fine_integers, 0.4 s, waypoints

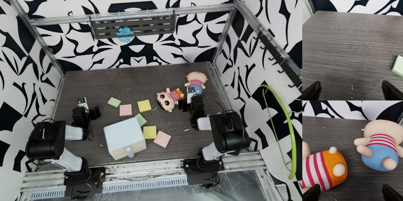R 370 -291 83, 90 -2 -43, 1 -100 6, 88. L 373 315 60, 89 9 -44, 10 -99 1, 88. Camera -170 -38 909, 55 -3 -83, -8 -100 -2
36974,-29116,8280,26215,683,16459,8780,37320,31457,5985,-26217,-1379,-16376,8780

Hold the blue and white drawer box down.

35294,-29383,10092,26295,484,16065,8780,37320,31457,5985,-26217,-1379,-16376,8780
